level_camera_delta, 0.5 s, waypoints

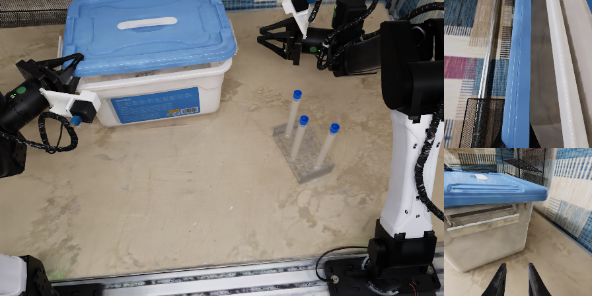R 94 587 642, -96 10 26, 26 1 96, 25. L -269 510 486, 59 3 81, 2 100 -5, 14. Camera 714, 0 86 51, 100 0 0

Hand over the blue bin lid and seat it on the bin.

R500500500500500500501 L493504496498500498486
